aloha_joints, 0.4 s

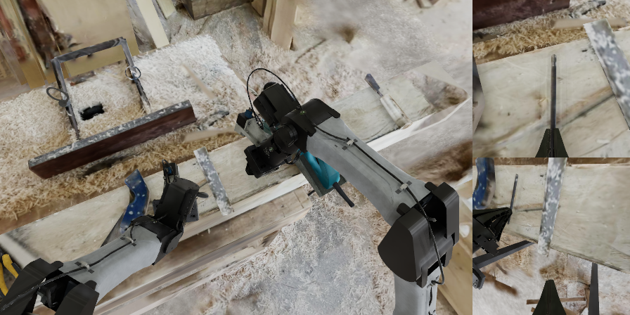R joints 31 122 111 -64 -24 5, 368 -10 131, -1 47 -88, 47 -78 -42, 0. L joints -30 96 42 -1 -20 -28, 349 173 23, 63 2 -78, 7 -100 2, 5. Camera 64 43 806, 45 -3 -89, -7 -100 0
[-0.528, 1.681, 0.726, -0.019, -0.346, -0.495, 0.05, 0.536, 2.137, 1.936, -1.119, -0.421, 0.096, 0.00]

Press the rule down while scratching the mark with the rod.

[-0.527, 1.713, 0.697, 0.036, -0.353, -0.494, 0.00, 0.536, 2.137, 1.936, -1.119, -0.421, 0.096, 0.00]
